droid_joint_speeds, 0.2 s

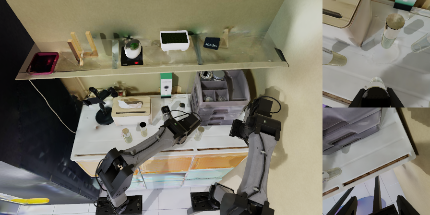R joints -25 70 81 -79 0 0, 229 -322 196, 33 -15 -93, -41 -91 0, 57. L joints -53 99 85 -60 -35 -66, 306 -16 120, 60 18 -78, 30 -95 0, 32. Camera -86 33 903, 55 -3 -84, -5 -100 0

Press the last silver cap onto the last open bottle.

[0.00, 0.00, 0.00, 0.00, 0.00, 0.00, 0.37, -0.01, 0.06, -0.05, 0.09, -0.01, 0.08, 1.00]
